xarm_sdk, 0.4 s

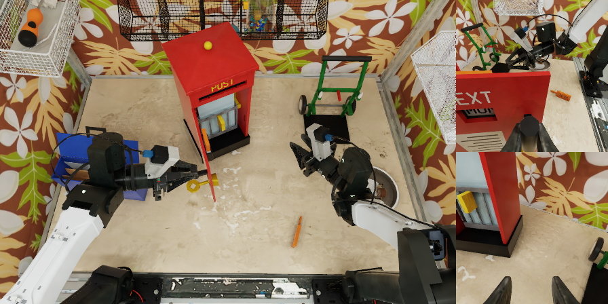R 383 -177 150, 80 56 -22, 58 -82 0, 40. L 246 103 258, 19 -96 -22, -98 -20 0, 16. Camera -5 10 855, 45 2 -89, 1 -100 -2
right.set_servo_cartesian([382.6, -177.3, 150.3, 179.2, -77.0, 36.0])
right.set_gripper_position(366)
left.set_servo_cartesian([245.9, 103.0, 258.4, -179.9, -77.2, -78.7])
left.set_gripper_position(151)

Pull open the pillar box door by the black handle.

right.set_servo_cartesian([382.8, -177.3, 150.5, 179.3, -77.1, 35.7])
left.set_servo_cartesian([244.6, 102.0, 258.3, -179.5, -77.9, -81.1])
left.set_gripper_position(97)
